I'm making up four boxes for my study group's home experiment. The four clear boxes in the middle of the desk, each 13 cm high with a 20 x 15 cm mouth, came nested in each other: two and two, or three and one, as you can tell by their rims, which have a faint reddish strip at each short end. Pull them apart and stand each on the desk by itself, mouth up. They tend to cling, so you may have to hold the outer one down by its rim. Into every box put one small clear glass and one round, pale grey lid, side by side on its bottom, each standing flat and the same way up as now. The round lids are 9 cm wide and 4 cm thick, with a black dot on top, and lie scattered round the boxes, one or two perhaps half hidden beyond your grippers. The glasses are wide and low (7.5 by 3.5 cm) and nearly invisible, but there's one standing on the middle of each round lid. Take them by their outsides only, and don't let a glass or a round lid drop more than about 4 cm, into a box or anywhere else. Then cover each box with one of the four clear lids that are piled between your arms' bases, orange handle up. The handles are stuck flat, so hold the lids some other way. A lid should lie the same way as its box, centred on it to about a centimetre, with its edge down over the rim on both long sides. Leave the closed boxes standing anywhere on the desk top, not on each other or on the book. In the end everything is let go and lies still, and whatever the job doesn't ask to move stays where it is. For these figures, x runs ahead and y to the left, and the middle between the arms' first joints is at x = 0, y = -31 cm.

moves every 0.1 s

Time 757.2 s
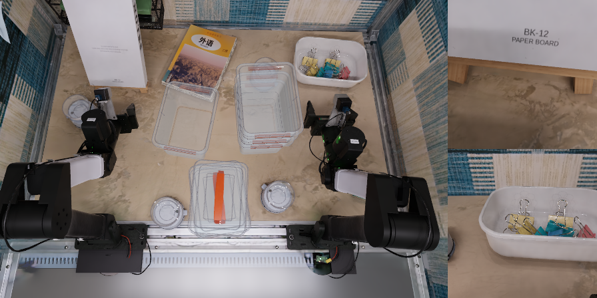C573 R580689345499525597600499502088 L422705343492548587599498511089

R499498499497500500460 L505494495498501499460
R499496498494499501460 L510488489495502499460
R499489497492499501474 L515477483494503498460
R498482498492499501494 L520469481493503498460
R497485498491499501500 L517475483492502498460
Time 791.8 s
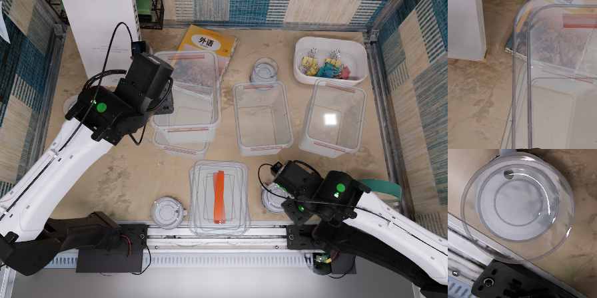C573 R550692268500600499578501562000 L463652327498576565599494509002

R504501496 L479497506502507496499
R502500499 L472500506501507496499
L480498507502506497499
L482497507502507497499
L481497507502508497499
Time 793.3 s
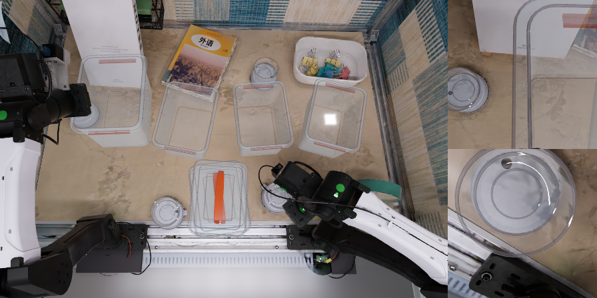C573 R551692267501600497578501562000 L420654326500578562599493508002

L486510512506509499499
L488518514507509499499
L485521515508507498499
L489526518509505499499
L498527522511505500499
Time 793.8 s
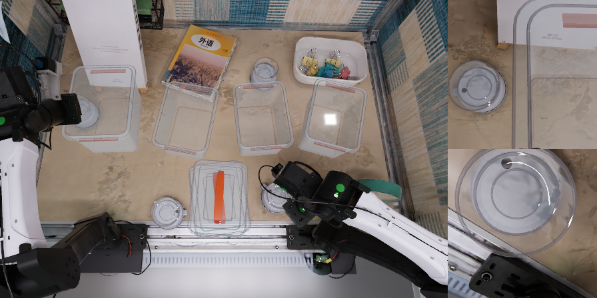C573 R551692267501600497578501562000 L410666325500579562600495507002

L504531524512505500499
L505518523511504500498
L507516524511504500499
L507515524511503500499
L506523521510502499499
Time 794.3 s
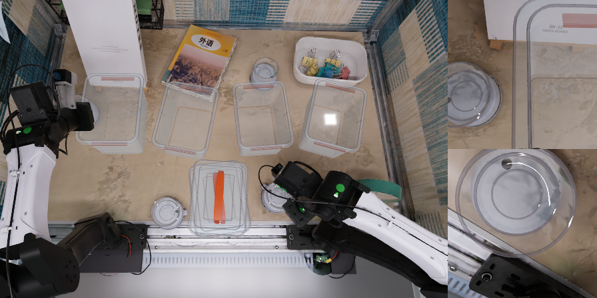C573 R551692267501600498578501562000 L412680328500576565600496505002

L505521517508501499499
L503515517507501499499
L503511518507501499499
L502511516506501498499
L503513513504501498499
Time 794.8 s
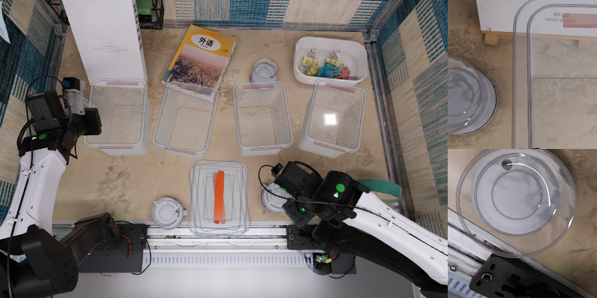C573 R551692267501600498578501562000 L412687329500575567600496505002

L503511512504502497499
L503507512504502498499
L504506511504502497499
L504507510503502497499
L504509509503502497499
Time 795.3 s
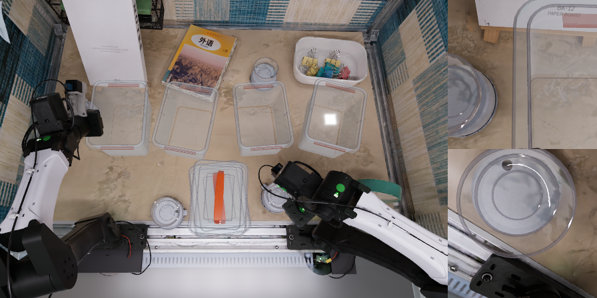C573 R551692267501600498578501562000 L412690329499574567600496505002

L505510509502502497499
L505508509502502497499
L504504509503502497499
L504504508502502497499
L505504507502502497499
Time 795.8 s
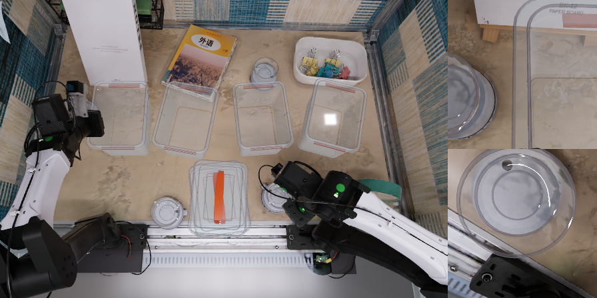C573 R551692267501600498578501562000 L412692329499574568600496505002

L505504507502502497499
L505504507502502497499
L505504506501502497499
L504503504
L503501502
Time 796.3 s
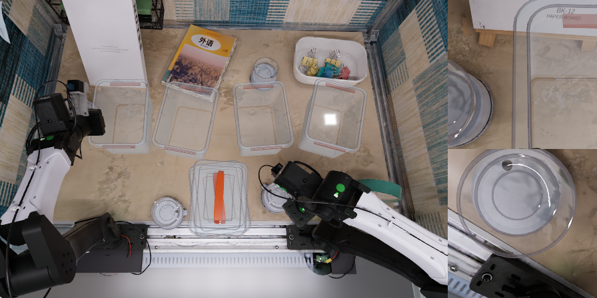C573 R551692267501600498578501562000 L412692331501573569600494504002

L503501501
L502502500
L502502500
L502502499
L501502499
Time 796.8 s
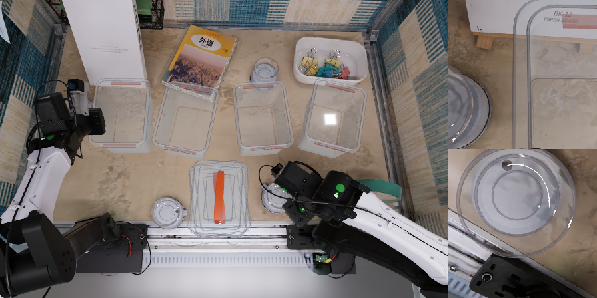C573 R551692267501600498578501562000 L413692332502572569600494504002

L501502498
L501502498
L501502498
L501502498
L501502498
R500500500500500500540 L501501499499500500540
R500500500500500500540 L501501498499500500540
R500500500500500500540 L499501498499500500540
R500500500500500500540 L497499499500499501540
R500500500500500500540 L496499499500499501540
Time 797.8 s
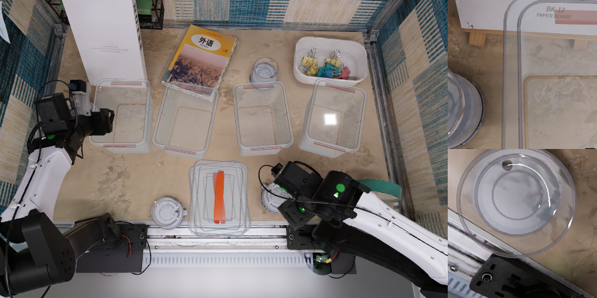C573 R551692267501600498578501562073 L414693331504573568600492502075

R500500500500500500523 L497499500500499502522
R500500500500500500507 L497499500500499502505
L497498500
L497498500
L497498500
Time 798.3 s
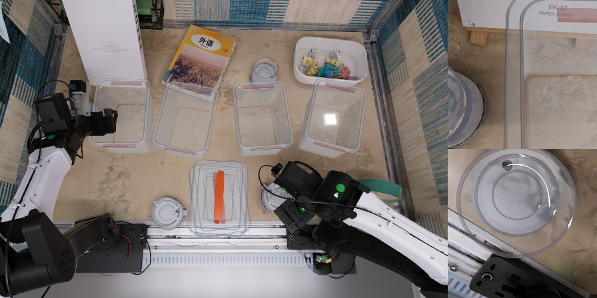C573 R551692267501600498578501562087 L414693331503573568600493503088

L498498501
L499497500
L500496500
L500487499
L501479499500500499500
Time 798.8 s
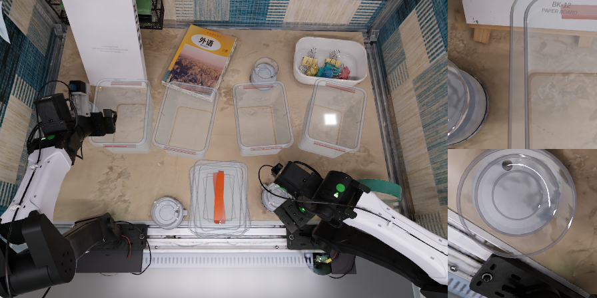C573 R551692267501600498578501562087 L413693330502574567600494504088

L500464500
L500453502501502500500
L501460500
L492473492501504500500
L483486485500506500500
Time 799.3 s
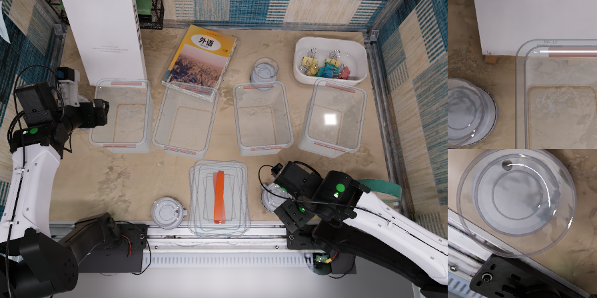C573 R551692267501600498578501562087 L411679331502572569600495503088

L472494481501508501500
L470495482503511502500
L472496484505514502500
L476503485506515503500
L479511486506515502500
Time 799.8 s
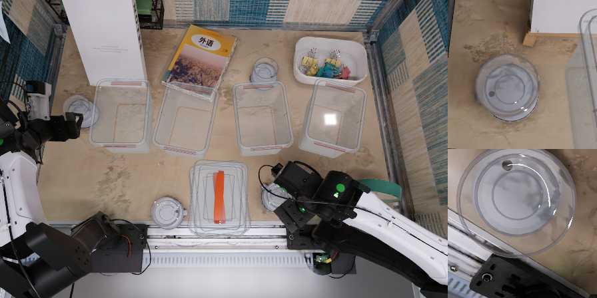C573 R551692267501600498578501562087 L395679322501571570600498500088

L483516487505514501500
L487521494502514501500
L490519502501513501500
L494514507501511502500
L497507511502508501500
